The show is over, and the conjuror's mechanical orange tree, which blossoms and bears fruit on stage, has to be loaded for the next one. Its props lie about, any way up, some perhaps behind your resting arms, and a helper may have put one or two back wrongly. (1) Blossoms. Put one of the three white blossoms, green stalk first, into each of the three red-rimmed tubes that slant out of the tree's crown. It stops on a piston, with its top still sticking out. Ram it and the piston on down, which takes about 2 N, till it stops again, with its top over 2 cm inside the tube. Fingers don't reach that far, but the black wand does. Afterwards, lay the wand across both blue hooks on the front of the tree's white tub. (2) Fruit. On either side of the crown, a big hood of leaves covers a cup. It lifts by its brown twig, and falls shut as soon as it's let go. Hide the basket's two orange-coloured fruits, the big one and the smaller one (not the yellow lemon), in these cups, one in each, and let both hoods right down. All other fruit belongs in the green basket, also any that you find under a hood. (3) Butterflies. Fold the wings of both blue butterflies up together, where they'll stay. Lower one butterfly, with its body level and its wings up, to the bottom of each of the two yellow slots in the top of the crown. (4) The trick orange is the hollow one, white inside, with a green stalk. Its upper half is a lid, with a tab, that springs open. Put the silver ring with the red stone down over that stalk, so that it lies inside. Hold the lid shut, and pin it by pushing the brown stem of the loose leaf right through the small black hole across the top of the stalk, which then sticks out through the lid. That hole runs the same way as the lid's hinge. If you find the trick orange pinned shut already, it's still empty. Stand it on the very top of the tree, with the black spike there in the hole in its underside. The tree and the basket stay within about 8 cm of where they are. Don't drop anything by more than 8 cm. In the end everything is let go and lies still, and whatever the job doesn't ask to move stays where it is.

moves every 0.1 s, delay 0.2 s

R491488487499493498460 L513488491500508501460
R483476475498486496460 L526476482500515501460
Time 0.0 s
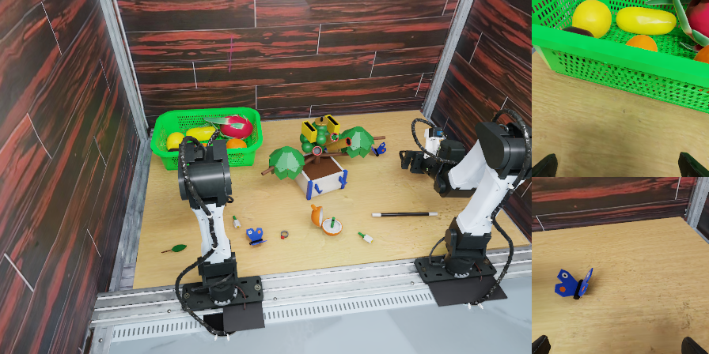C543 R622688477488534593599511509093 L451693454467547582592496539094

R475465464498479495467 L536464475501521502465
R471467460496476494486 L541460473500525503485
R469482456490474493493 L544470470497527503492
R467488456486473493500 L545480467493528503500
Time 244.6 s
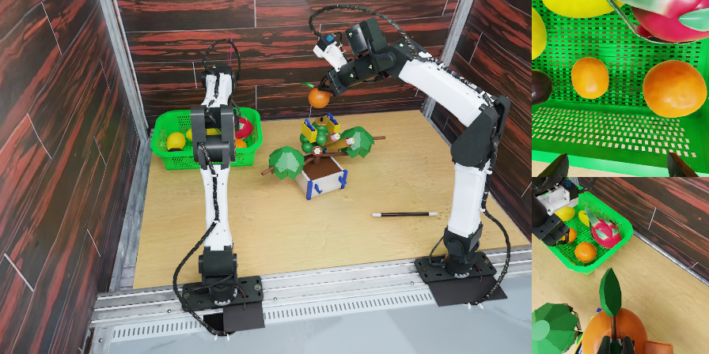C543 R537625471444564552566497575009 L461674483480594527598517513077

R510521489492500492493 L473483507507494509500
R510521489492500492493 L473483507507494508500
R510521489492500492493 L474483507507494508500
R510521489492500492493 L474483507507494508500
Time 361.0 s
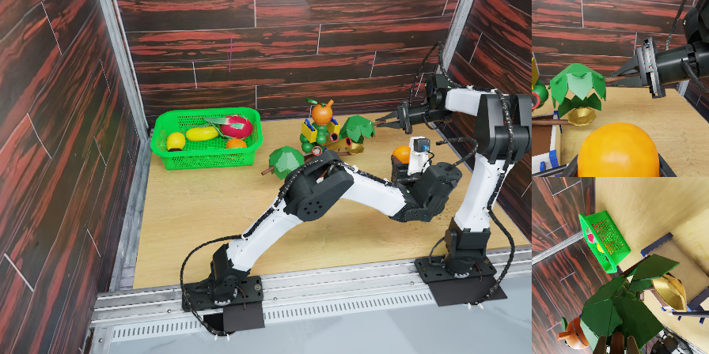C543 R586661481411542521524579444014 L592656436489502599599494511052

R498497505488500494500 L479524526500492504490
R498500504487500494500 L480525525499492505490
R498502503487500495500 L482522521499493505490
R497500506488499495500 L482520520499494504490
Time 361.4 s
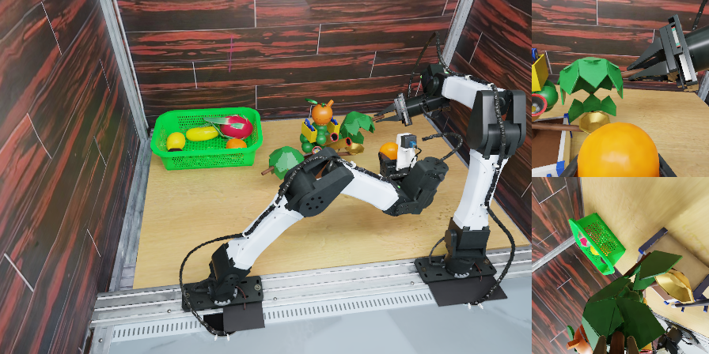C543 R585658484414549515529571435014 L586661446481502598598496519052

R498501505489500495500 L484518518500494504490
R498502503490500496500 L485517517500495504490
R499503502491500496500 L487516514500495504490
R499503501493500498500 L490513508499497503490
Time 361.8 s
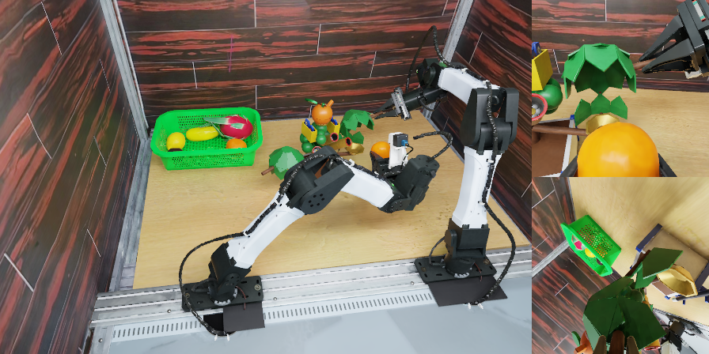C543 R584656486416553511532564430014 L583665451476502597597498524052

R498502503492500497500 L493510504499498503490
R497502505491500497500 L495508501
R496500508490500496500 L495508501
R496502507489500496500 L495508501
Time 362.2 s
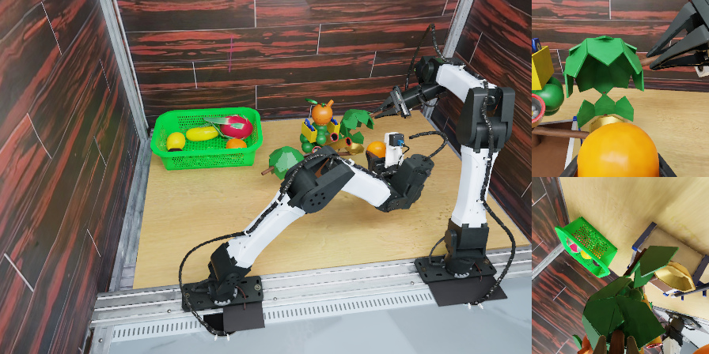C543 R584655487418556507534559427014 L581666453475502597597499525052

R497503505487501496500 L495508501
R498504502488501496500 L495508501
R499504501491501498500 L495508501
R499504501495501499500 L495507501
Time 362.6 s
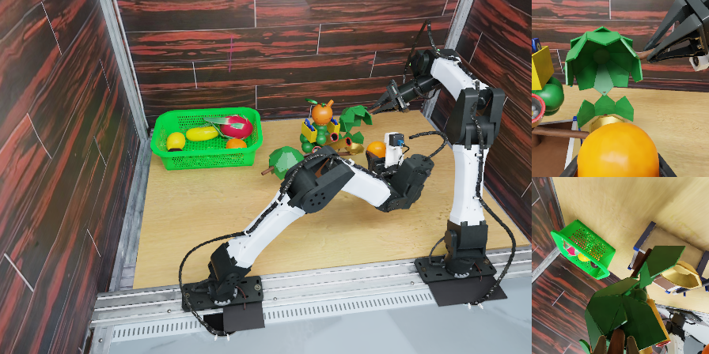C543 R583654490420560502536551422014 L581666453475502597597499525052

R499504501497501500500 L496505501
R499504501497500500500 L497503501
R499504501 L498502500
R499504501 L498502500
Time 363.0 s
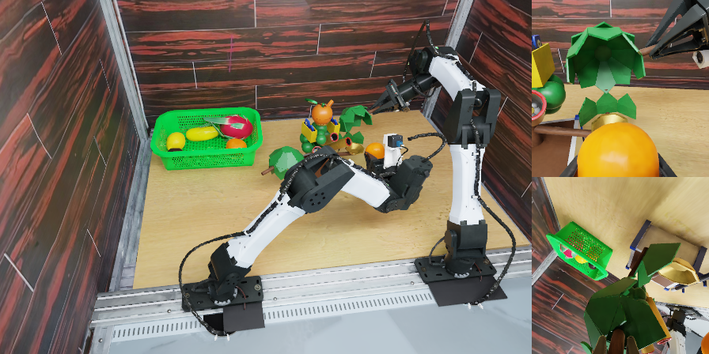C543 R583654490420560501536549421014 L581667453475502597597501525052

R499504501 L498502500
R499504501 L498502500
R498504501 L498502500
R499504502 L498502500
R499504501 L499502500
R499504501
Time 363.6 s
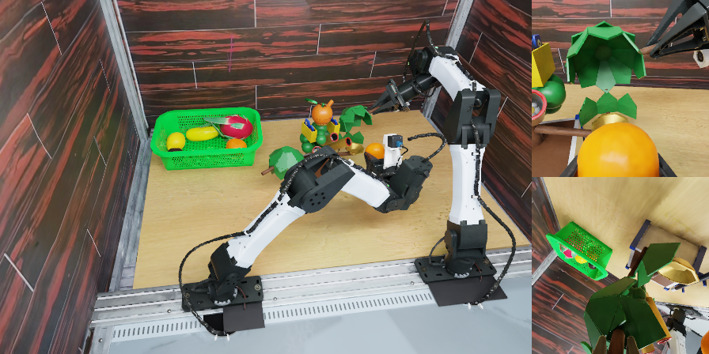C543 R583654490420560501536549421014 L580668453474502597597501526052

R499504501
R498504501
R498504501
R499504501 L497502508
R499504501 L495503516
R499504501 L493504523
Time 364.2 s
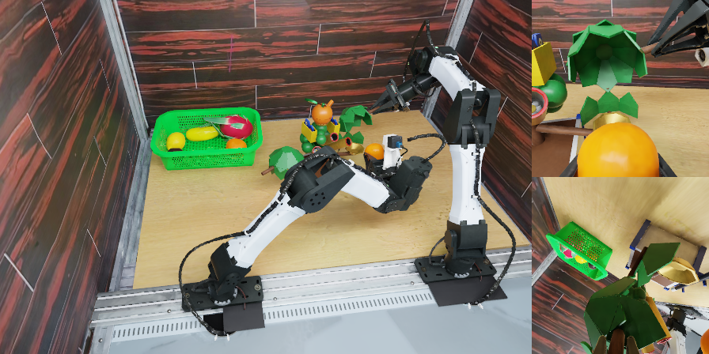C543 R583654490420560501536549421014 L580668453474502596596502526052

R498504501 L495504526
R498504501 L498502524501502499490
R499504501 L501500522501503498490
R499504501 L504496520501504497490
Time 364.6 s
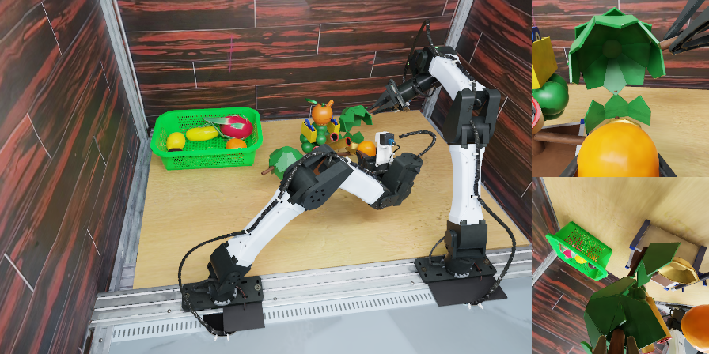C543 R583654490420560501536549421014 L575672461470502595595504530052

R499504501 L505492519502504496490
R499504501 L505491518502504496490
R499504502 L505492517502504497490
R499503501 L504493517501504497490
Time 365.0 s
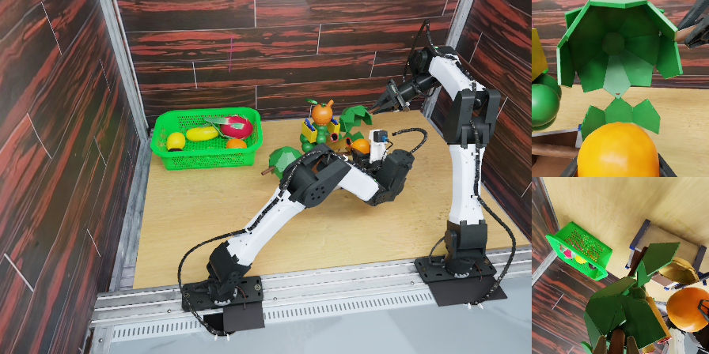C543 R583655490420560501536548420014 L573673467469502595595504530052

R499502501 L504494518501504498490
L503497518501504498490
L504499516501504498490
L506497511501504498490
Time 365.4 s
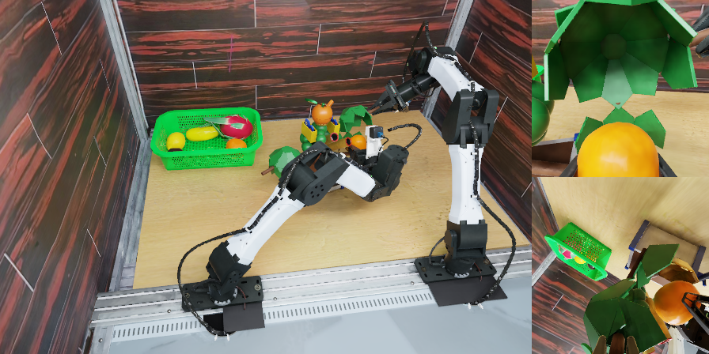C543 R583655490420561500536548420014 L571674472469502595595504531052

L508499507502504498490
L508499504502504497490
L507500504502504497490
L506502504501503498490
